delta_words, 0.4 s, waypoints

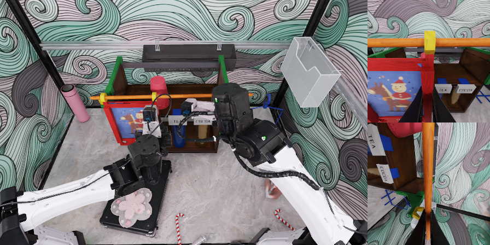R 102 423 463, -1 30 95, -1 -95 30, 9. L -93 506 452, 0 2 100, 100 0 0, 17. Camera 880, -1 76 65, 100 1 0

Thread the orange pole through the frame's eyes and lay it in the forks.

R left 18 down 3 away 15 tipaway 1 tipleft 1 close 9 L right 4 down 2 away 17 tipaway 1 close 17
